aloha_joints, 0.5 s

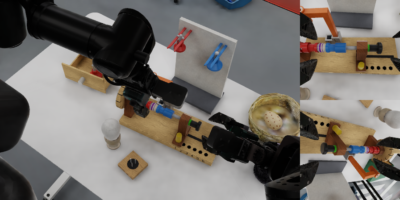R joints -96 -44 145 -70 -35 -40 7, 530 -153 118, 31 74 -59, 81 12 57, 46. L joints -87 13 -90 -94 64 88 4, 491 18 142, 35 3 -94, -92 -14 -35, 41. Camera 18 -325 967, 47 34 -81, 59 -81 0
[-1.510, 0.235, -1.574, -1.644, 1.114, 1.532, 0.067, 0.44, -1.679, -0.761, 2.526, -1.216, -0.617, -0.699, 0.123, 0.49]

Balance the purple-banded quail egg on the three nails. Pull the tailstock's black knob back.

[-1.578, 0.200, -1.699, -1.569, 1.233, 1.433, 0.139, 0.44, -1.679, -0.761, 2.526, -1.216, -0.617, -0.699, 0.123, 0.49]
